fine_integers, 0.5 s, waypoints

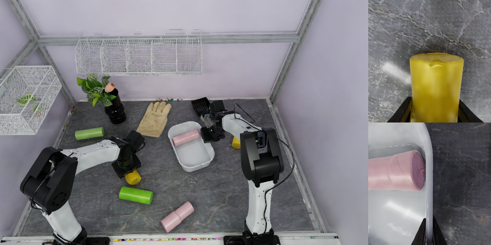R 439 -170 52, 25 30 -92, 32 -92 -21, 5. L 298 179 21, 16 12 -98, 58 -81 -1, 50. Camera -126 -67 871, 63 0 -77, -1 -100 -1
43909,-16985,5240,-28130,-4265,-4340,496,29839,17897,2150,-29107,-9379,-2949,5022

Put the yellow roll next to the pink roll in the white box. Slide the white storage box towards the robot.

40362,-13806,5559,-28662,-2020,-4537,0,29694,17633,9653,-29154,-9324,-3019,1057
